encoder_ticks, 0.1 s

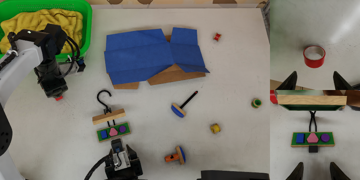R joints 88 104 48 -12 53 61, 147 27 42, 81 20 -56, 26 -97 2, 47. L joints -13 113 91 -73 -8 46, 349 252 79, -6 16 -98, -86 -51 -3, 65. Camera 14 -27 834, 40 1 -92, 0 -100 -1
3048,3227,2595,1914,2654,2736,47,1905,3337,3080,1221,1956,2574,65

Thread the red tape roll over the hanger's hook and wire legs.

3047,3226,2594,1925,2633,2729,46,1911,3356,3098,1216,1968,2585,65
